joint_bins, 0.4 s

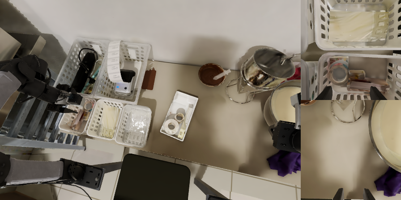R joints -8 70 70 -65 -3 -8, 273 -336 203, 41 0 -91, 0 -100 0, 26. L joints 21 94 74 -78 21 113, 256 349 124, -1 -38 -93, -100 1 0, 49. Camera 140 -34 671, 33 16 -93, 20 -98 -10

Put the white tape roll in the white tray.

128 128 128 128 128 128 74 129 128 119 145 130 127 122
